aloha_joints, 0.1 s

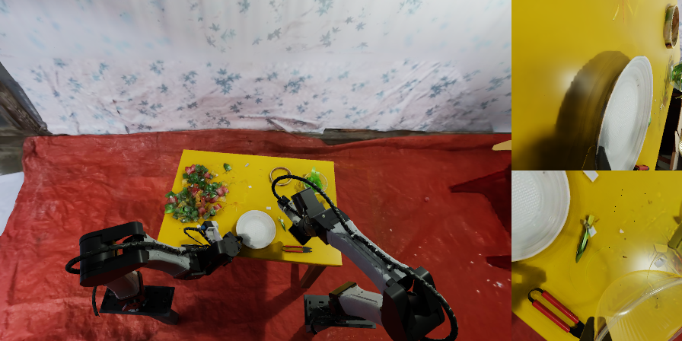R joints 31 70 44 -43 4 -17, 230 -184 88, 34 13 -93, 71 -68 16, 4. L joints -68 94 26 26 -26 -100, 201 11 22, 65 -45 -61, 38 -50 78, 2. Camera -141 -45 967, 55 1 -83, 5 -100 2
[-1.184, 1.648, 0.455, 0.450, -0.454, -1.750, 0.02, 0.540, 1.219, 0.770, -0.758, 0.068, -0.300, 0.04]

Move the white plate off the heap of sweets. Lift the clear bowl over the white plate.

[-1.185, 1.676, 0.441, 0.538, -0.417, -1.738, 0.14, 0.514, 1.156, 0.744, -0.613, -0.120, -0.364, 0.00]
